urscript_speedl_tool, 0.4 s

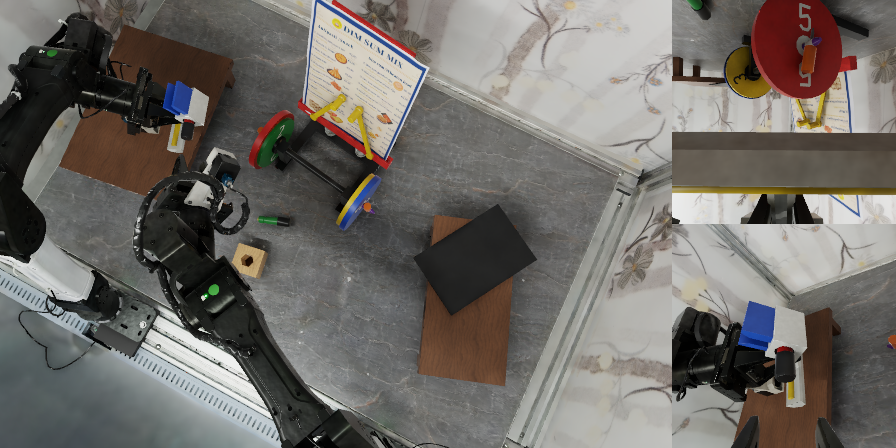R -233 742 226, -17 35 92, 76 64 -10, 35. L -268 809 342, 91 39 -13, 12 4 99, 14. Camera 1022, -1 98 18, 100 1 0

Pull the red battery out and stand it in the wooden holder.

speedl(in_tool([-0.001, -0.009, 0.039, 0.02, 0.02, 0.02]), a=5) # right
rq_move(159) # right
speedl(in_tool([0.000, 0.002, -0.005, -0.02, 0.00, -0.04]), a=5) # left
rq_move(255) # left
